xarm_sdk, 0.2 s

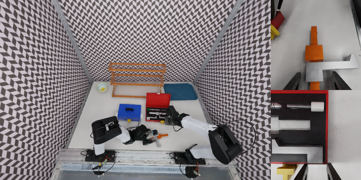R 257 -208 44, 40 -2 -92, -2 -100 1, 34. L 133 -73 20, 15 -79 -59, -99 -16 -4, 54. Camera -139 46 908, 64 3 -77, 3 -100 -1
right.set_servo_cartesian([257.4, -208.2, 44.1, 179.1, -23.8, -0.8])
right.set_gripper_position(307)
left.set_servo_cartesian([132.9, -73.0, 19.6, -176.1, -53.9, -84.1])
left.set_gripper_position(491)

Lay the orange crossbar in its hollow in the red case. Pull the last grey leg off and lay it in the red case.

right.set_servo_cartesian([247.0, -202.8, 70.7, 177.8, -20.9, 11.6])
right.set_gripper_position(296)
left.set_gripper_position(493)
